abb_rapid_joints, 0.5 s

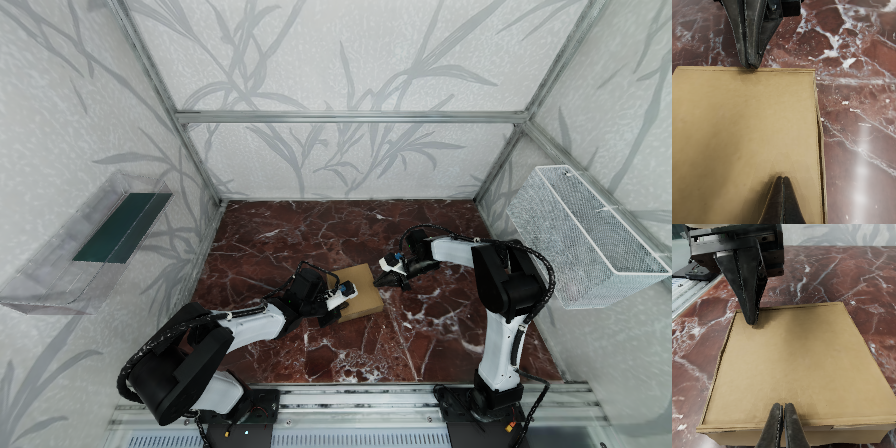R joints 13 120 71 -43 -66 -88, 311 -75 67, -23 88 -41, 97 22 -6, 0. L joints -36 88 30 14 26 25, 243 32 62, 27 -74 -62, -95 -31 -4, 0. Camera -49 60 798, 64 0 -77, -1 -100 0
T_ROB_R: MoveAbsJ [13.4,120.1,71.5,-42.9,-65.6,-88.5], vmax, fine, tool0;
T_ROB_R: g_MoveTo 0.0;
T_ROB_L: MoveAbsJ [-35.7,87.7,30.4,14.1,25.6,25.3], vmax, fine, tool0;
T_ROB_L: g_MoveTo 0.0;

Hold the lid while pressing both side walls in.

T_ROB_R: MoveAbsJ [13.8,117.3,72.1,-43.8,-67.1,-87.7], vmax, fine, tool0;
T_ROB_L: MoveAbsJ [-36.7,88.1,28.9,10.3,24.9,25.0], vmax, fine, tool0;
